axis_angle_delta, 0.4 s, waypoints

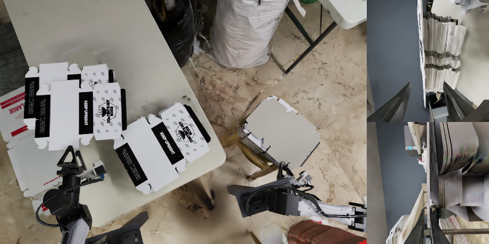R 100 -472 -152, 99 -16 -2, -2 3 -100, 7. L 364 334 144, 96 -20 -18, -17 7 -98, 61. Camera 165 -19 1028, 22 -5 -97, -28 -96 -1

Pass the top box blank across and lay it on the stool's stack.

right position: -0.4 0.4 -0.6; rotation: -0.41 0.30 0.86 3.0; gripper: 4.8
left position: 2.1 -0.5 0.0; rotation: -0.30 -0.95 0.04 3.1; gripper: 4.2
